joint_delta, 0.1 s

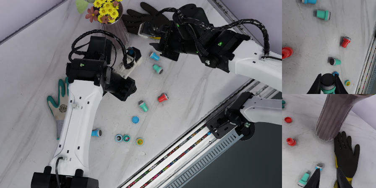R joints 11 73 45 -16 -8 -29, 350 -213 154, 68 25 -69, 56 -78 27, 30. L joints -43 130 115 -71 27 27, 282 -63 108, -26 -39 -89, -90 -25 37, 24. Camera 151 -5 773, 14 -11 -98, -61 -79 0

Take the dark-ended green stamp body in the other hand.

R676443501446706444501 L551433441471585190488
